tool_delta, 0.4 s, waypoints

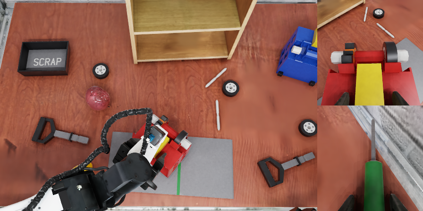R 533 842 203, 38 66 65, 86 0 -50, 45. L -10 706 169, 49 63 61, 77 3 -64, 53. Camera 855, 0 93 37, 100 0 0

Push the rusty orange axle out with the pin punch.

R508502514498501500501 L506500512498501499499
